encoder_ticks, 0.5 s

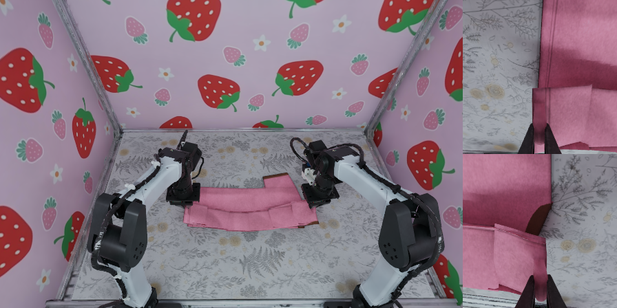R joints 17 100 79 -69 -2 6, 303 -209 116, -1 3 -100, 17 -98 -3, 12. L joints -18 102 80 -68 -1 -19, 308 209 109, -1 3 -100, 1 -100 -3, 11. Camera -127 62 909, 63 0 -77, -1 -100 0
2241,3184,2945,1266,2030,2122,12,1847,3208,2954,1272,2032,1834,11

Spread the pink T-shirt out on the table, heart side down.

2220,3254,3038,1134,1982,2079,0,1869,3280,3050,1137,2080,1877,0
